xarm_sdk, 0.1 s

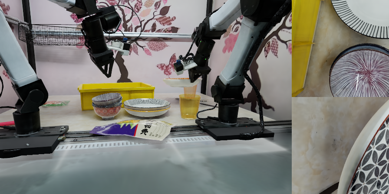R 263 -290 142, 51 8 -86, 84 16 52, 4. L 186 96 182, 41 -20 -89, -87 -38 -32, 34. Camera -530 57 216, 97 -16 -18, -16 -99 0
right.set_servo_cartesian([263.4, -289.9, 141.5, 148.9, 0.6, 100.4])
right.set_gripper_position(37)
left.set_servo_cartesian([186.2, 95.8, 182.4, -160.4, -19.4, -73.3])
left.set_gripper_position(313)

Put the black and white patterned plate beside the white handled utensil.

right.set_servo_cartesian([308.7, -295.0, 144.8, 138.5, 1.9, 101.2])
right.set_gripper_position(0)
left.set_servo_cartesian([175.0, 77.5, 178.6, -160.7, -13.4, -80.2])
